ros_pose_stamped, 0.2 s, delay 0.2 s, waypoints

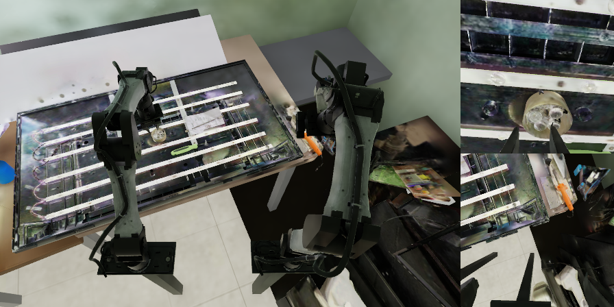R 273 -274 296, 43 0 -90, 2 -100 1, 92. L 462 242 55, 2 0 -100, 41 -91 1, 26. Camera -171 -22 881, 53 -3 -85, -1 -100 2
right_pose: {position: {x: 0.2730, y: -0.2745, z: 0.2964}, orientation: {x: 0.975, y: 0.010, z: 0.221, w: 0.004}}
right_gripper: {position: 0.0918}
left_pose: {position: {x: 0.4618, y: 0.2424, z: 0.0547}, orientation: {x: 0.978, y: 0.209, z: 0.011, w: 0.003}}
left_gripper: {position: 0.0260}

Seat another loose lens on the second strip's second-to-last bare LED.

right_pose: {position: {x: 0.2732, y: -0.2745, z: 0.2966}, orientation: {x: 0.975, y: 0.009, z: 0.222, w: 0.004}}
left_pose: {position: {x: 0.4592, y: 0.2424, z: 0.0517}, orientation: {x: 0.978, y: 0.209, z: 0.005, w: 0.002}}
left_gripper: {position: 0.0254}
